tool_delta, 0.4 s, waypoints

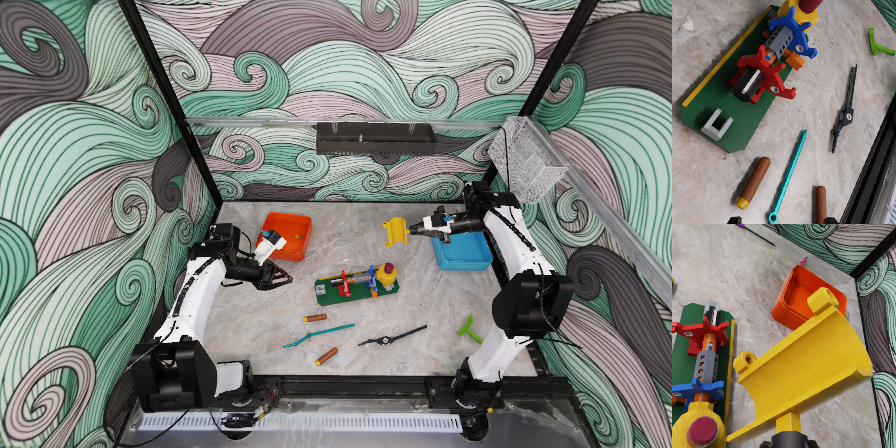R 228 605 491, -90 42 13, -10 -48 87, 16. L -135 673 379, 77 61 17, 55 -50 -67, 38. Camera 887, 0 76 65, 100 -1 0

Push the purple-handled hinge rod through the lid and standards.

R493495499502496502484 L466463467529503489501
